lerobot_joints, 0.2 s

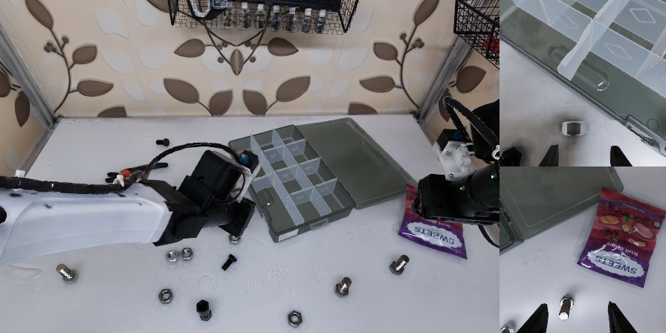R joints -8 74 58 -50 1 0, 296 -345 142, 40 -6 -91, -14 -99 0, 50. L joints -43 109 64 -5 -6 -5, 366 -7 56, 54 -37 -76, -57 -82 0, 41. Camera 10 -13 571, 68 -2 -74, -3 -100 0
{"right_j1.pos": -7.5, "right_j2.pos": 74.4, "right_j3.pos": 58.4, "right_j4.pos": -50.0, "right_j5.pos": 0.7, "right_j6.pos": 0.4, "right_grip.pos": 53, "left_j1.pos": -42.9, "left_j2.pos": 109.2, "left_j3.pos": 63.9, "left_j4.pos": -4.5, "left_j5.pos": -5.7, "left_j6.pos": -5.3, "left_grip.pos": 43}

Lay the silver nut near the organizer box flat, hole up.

{"right_j1.pos": -7.5, "right_j2.pos": 74.4, "right_j3.pos": 58.4, "right_j4.pos": -50.0, "right_j5.pos": 0.7, "right_j6.pos": 0.4, "right_grip.pos": 53, "left_j1.pos": -42.3, "left_j2.pos": 109.2, "left_j3.pos": 63.9, "left_j4.pos": -2.9, "left_j5.pos": -5.6, "left_j6.pos": -5.2, "left_grip.pos": 43}
